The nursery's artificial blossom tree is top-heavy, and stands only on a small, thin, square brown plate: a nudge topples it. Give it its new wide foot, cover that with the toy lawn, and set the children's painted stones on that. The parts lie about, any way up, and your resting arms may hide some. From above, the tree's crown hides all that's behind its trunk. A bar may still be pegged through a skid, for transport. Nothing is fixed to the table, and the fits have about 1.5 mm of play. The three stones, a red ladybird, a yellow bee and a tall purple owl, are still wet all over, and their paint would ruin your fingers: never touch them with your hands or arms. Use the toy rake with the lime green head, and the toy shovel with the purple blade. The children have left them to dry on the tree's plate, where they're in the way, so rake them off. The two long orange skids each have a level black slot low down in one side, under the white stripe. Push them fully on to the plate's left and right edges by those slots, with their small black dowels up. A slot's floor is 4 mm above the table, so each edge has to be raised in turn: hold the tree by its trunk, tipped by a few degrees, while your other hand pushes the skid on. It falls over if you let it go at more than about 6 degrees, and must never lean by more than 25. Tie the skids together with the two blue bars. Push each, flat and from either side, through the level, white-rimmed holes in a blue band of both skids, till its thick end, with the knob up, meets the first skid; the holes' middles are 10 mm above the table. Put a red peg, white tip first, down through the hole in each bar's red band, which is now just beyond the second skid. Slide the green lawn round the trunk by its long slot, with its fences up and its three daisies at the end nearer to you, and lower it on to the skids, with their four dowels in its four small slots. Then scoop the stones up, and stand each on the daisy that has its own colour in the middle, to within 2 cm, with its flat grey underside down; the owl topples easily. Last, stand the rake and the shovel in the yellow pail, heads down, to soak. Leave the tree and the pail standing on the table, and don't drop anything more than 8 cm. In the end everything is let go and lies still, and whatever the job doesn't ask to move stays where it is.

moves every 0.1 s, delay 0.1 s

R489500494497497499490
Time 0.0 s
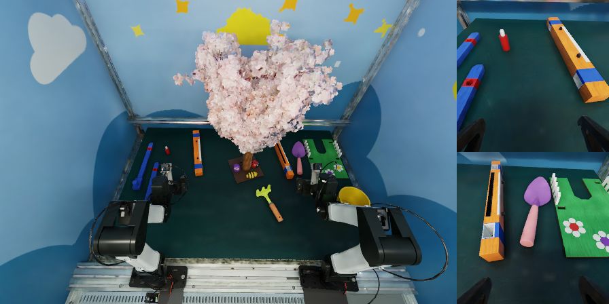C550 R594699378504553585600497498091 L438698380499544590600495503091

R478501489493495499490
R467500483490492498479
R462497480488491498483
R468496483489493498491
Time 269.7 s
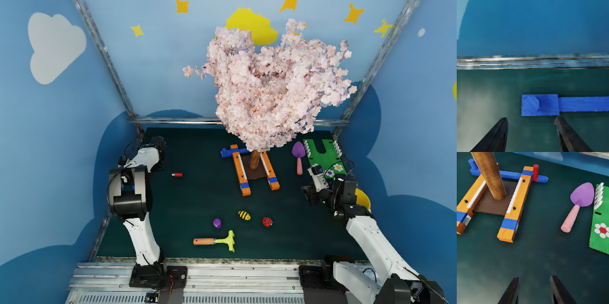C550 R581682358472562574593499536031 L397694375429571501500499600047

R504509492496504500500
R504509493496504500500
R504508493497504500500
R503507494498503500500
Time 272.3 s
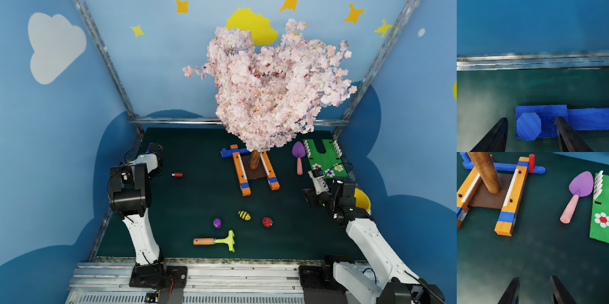C550 R582684356475565572595500532031 L392704376429570501501499600047

L497503499
L497503499
L497503499499500499460
L498503499499500499460
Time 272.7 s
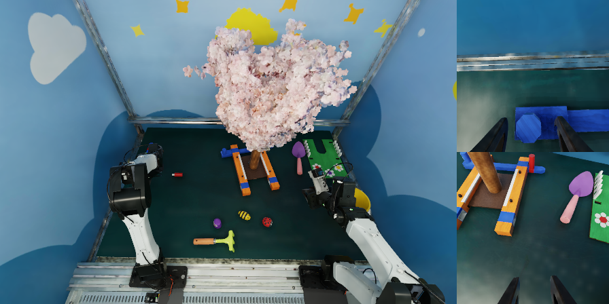C550 R582684356475565572595500532031 L392705376429570501501499600036

L500502500499501499474
L500501500500500500481
L500501500500500500481
L500501500500500500481
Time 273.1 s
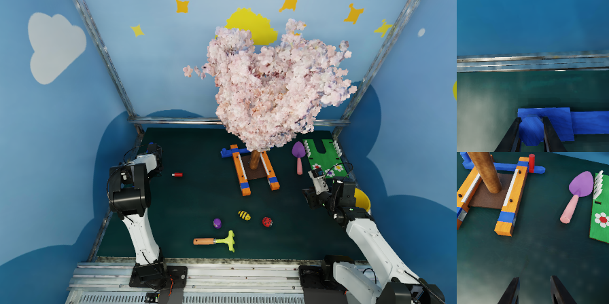C550 R582684356475565572595500532031 L392705376429570501501500600020

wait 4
R498502504498495499489 L499487499500501499490
R496505508496490497489 L498472497500503499490
R493507514495484495472 L493464490500510497490
R491504519495479494478 L489456483499517496490
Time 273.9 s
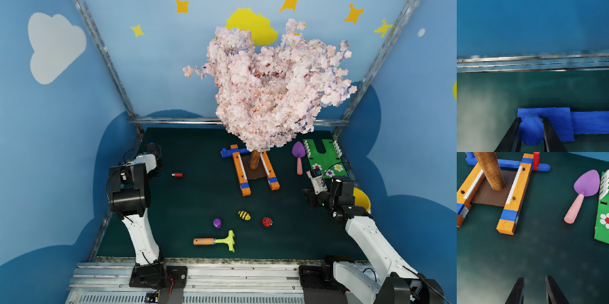C550 R581686357472567569593500537014 L391704375430571501503501600020

R491504519495476493493 L488456480501523497490
R490505518495474494500 L489460487503526497490
R489508516495473495500 L498468495504529498490
R489510514494473496500 L505474500504531498490
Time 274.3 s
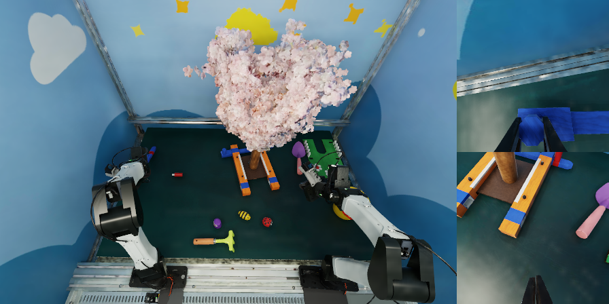C550 R578689365463573558582498557000 L387696365436576510521504598020

R489511513494472497500 L514477503505532499490
R489511513495472499500 L520477504506531499490
R489512513495471501500 L525477506508531500490
R489512512495471503500 L529479507508530501490
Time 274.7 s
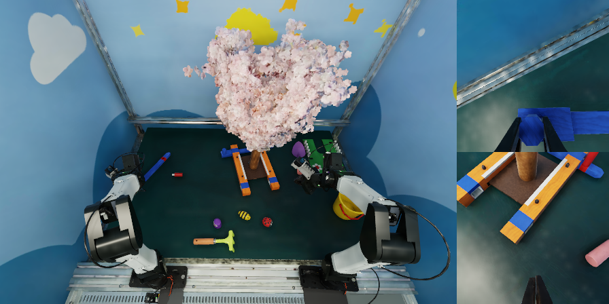C550 R575692372452576543565498576000 L392695360446580526548504588020

R489512511496471505500 L534481508509530502490
R488512510496472506500 L538482509509530502490
R488512508497473509500 L543483511510529502490
R488512507497474510500 L547483513511529503490
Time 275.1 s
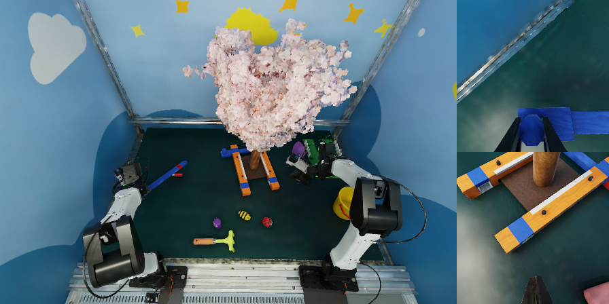C550 R572696380441576528542499591000 L401696357457581540570502571020

R491508500496480509500 L536483514511522503490
R492507498496483510500 L535484515511519503490
R493505498497484511500 L537485516511517502490
R493507502497484512500 L544487516511518502490
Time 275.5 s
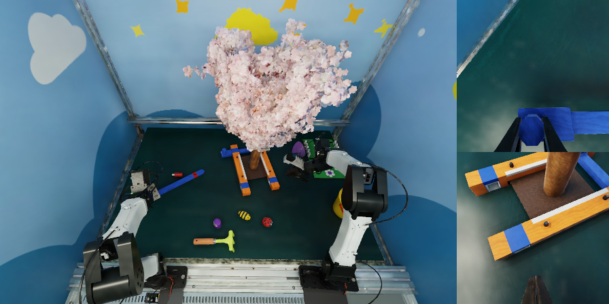C550 R570699385432571517523499597000 L413697356467580550584502554020

R494509502496485512500 L546487515512517502490
R493508500496486513500 L546487516513516502490
R493507498496487513500 L545487516513515502490
R495504494495490511500 L532483516513510502490
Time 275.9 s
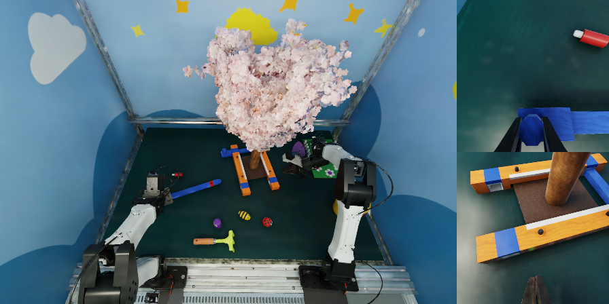C550 R568702391425565509508496600000 L429700357478579557594502535020

R494506492494493510500 L526484516513507501490
R492507490493495509500 L523485516513505501490
R491508491493496508500 L524487515512506500490
R491509492493497507500 L522488514511505500490
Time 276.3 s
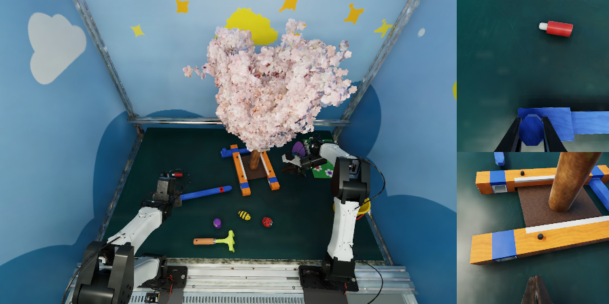C550 R566704392421561504501495600000 L438702357483577562597502523020

R494506492493498506500 L515486514511502499490
R492506491493498505500 L510489513510500499490
R491507491493499504500 L506490513510498498490
R490508490493499504500 L504492512509498498490
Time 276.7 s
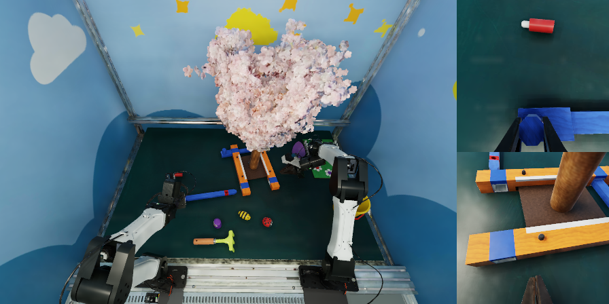C550 R565706392419559503499494600000 L442703358486576564598502518020

R490510490493500504500 L504493511509498499490
R491511489492500504500 L504494510508499499490
R492511489491501504500 L504495510507499500490
R493509490491501504500 L503497508506499500490
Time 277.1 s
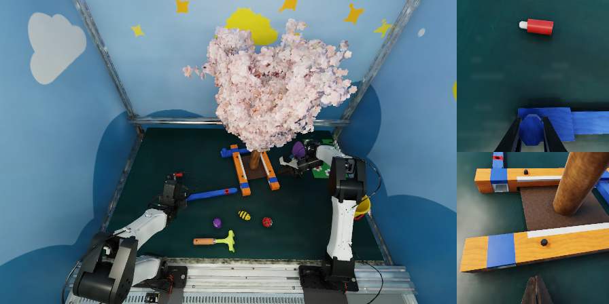C550 R563707392419559502497493600000 L443705359486574566598501519020

R494508490491501504500 L503496506505500500490
R495507490491501504500 L502496503504500500490
R496506490491501504500 L502496502
R497506489490501504500 L502496501
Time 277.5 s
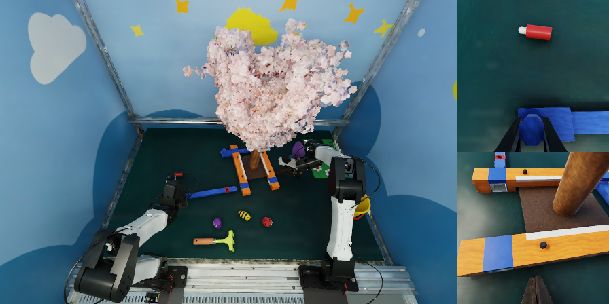C550 R562708392419559503497492600000 L443705361486572568598500520020

R497506489490501503500 L502496501
R497506489490501503500 L502496501
R497506489491501503500 L502496501
R498504491492500502500 L502496501
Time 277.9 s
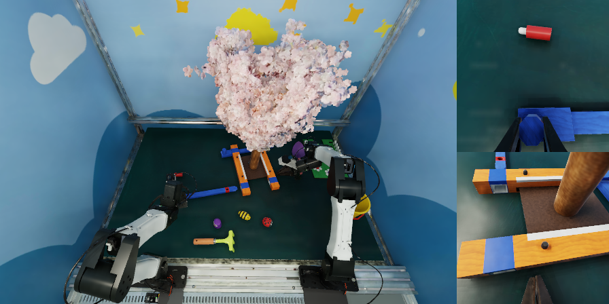C550 R562709391418558501498495600000 L443705361486571569598500520020

R499501493495500501500 L502496501
R499499497 L502497501
R500497500 L501497502
R500497502 L501497502
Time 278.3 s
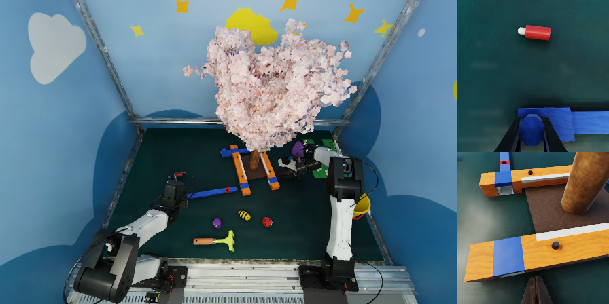C550 R561710389417556498498502600000 L443705360486571569598501519020

R500498502 L501497502
R501498503 L501497502
R500498503 L500497502
R500498503 L500497502
R500498502 L500497502
R501499502 L500498502
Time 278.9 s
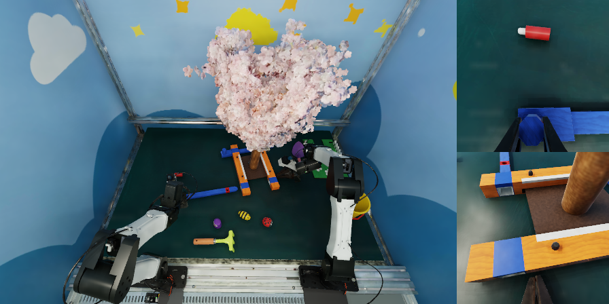C550 R561710389417556498498501600000 L443705360486571569598501519020

R501499502 L500498502
L500498502
L501498502
L500498502
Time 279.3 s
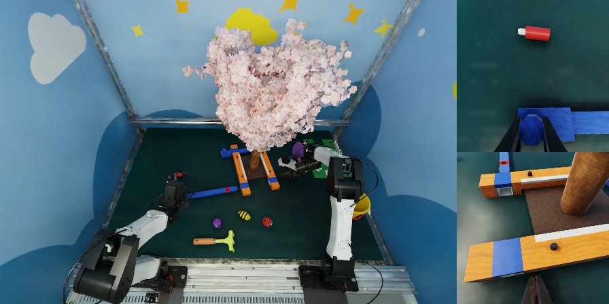C550 R561710389417556498498501600000 L443705360486571569598500519020

L500498502
L500498502
L501498502
L501498502
L504499500
L508499499
L514499500
L517499502
L517499504
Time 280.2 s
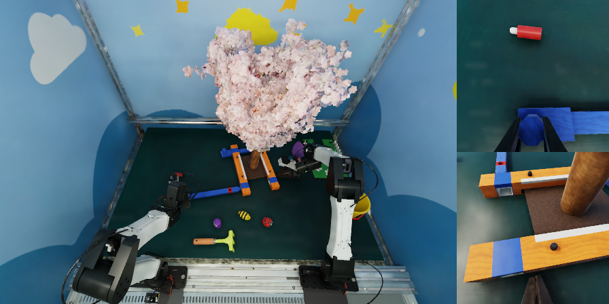C550 R561710389417556498498501600000 L447704360488571570598499518020

L517500505499497501490
L522500505
L524499504
L530500505
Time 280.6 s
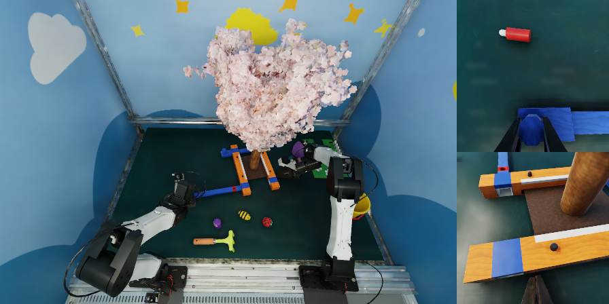C550 R561710389417556498498501600000 L452704362486570569598501520020

L535501506
L538501507
L539501506
L539501505
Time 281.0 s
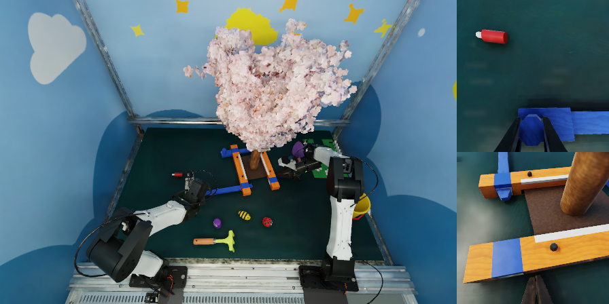C550 R561710389417556498498501600000 L463704364486571569598501519020

L539501504499498499490
L527501502
L524501502
L522501502
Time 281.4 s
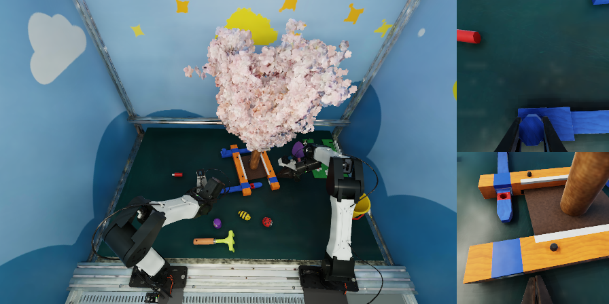C550 R561710389417556498498501600000 L473704365486571569598501520020

L521501502
L520501502
L517500502
L516500503
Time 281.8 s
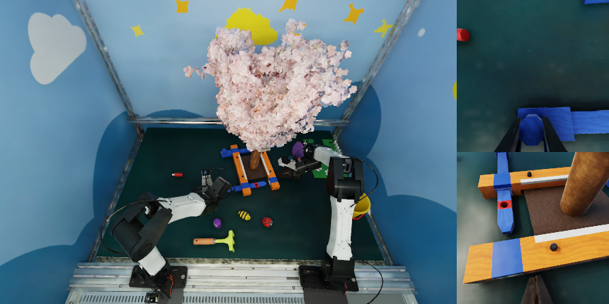C550 R561710389417556498498501600000 L479704366485572568598500521020

L515500502
L513500502
L513500502
L514500502
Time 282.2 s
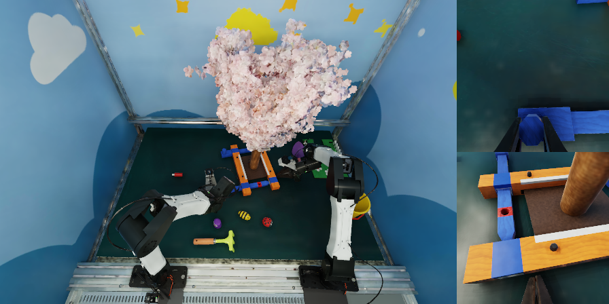C550 R561710389417556498498501600000 L482704367485572568598500521020

L512500502
L509500501
L506500501
L505500501501499501490
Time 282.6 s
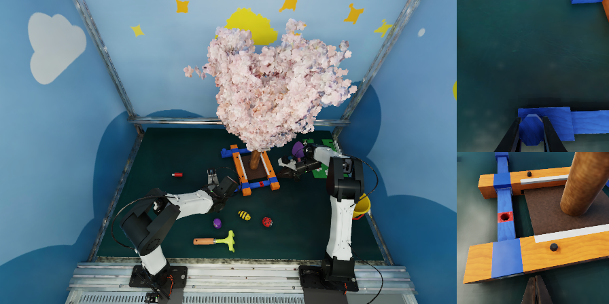C550 R561710389417556498498501600000 L484704367485572568598500521020

L505501501
L503501501501499501514
L500500501501499501513
L499500500501499501511
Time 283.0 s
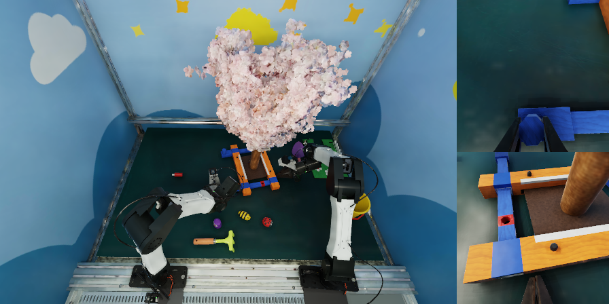C550 R561710389417556498498501600000 L486704368486571569598499521026

L495503499
L494504498499500503500
L494505498498500503500
L495505497498500503500
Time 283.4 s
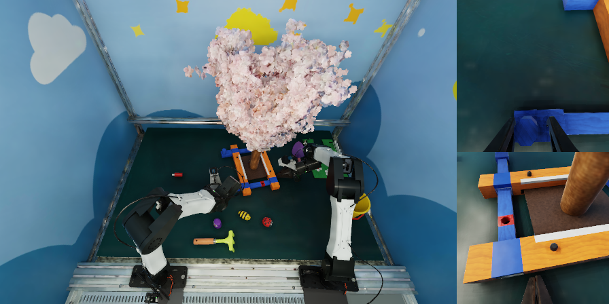C550 R561710389417556498498501600000 L487703368486570570598498522032

L495505497498500503500
L495504497
L496503498
L496503498
L497503498
